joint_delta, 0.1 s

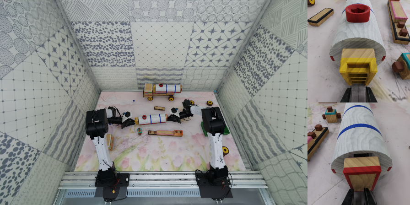R joints 10 136 89 -31 -65 -77, 419 -71 20, -7 91 -41, 100 8 0, 13. L joints 10 128 76 -43 64 95, 390 216 20, 10 -90 -42, -99 -12 1, 20. Camera -112 59 894, 63 -1 -78, -1 -100 0

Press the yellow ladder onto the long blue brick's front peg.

R506501503497490496499 L478490484542508460499
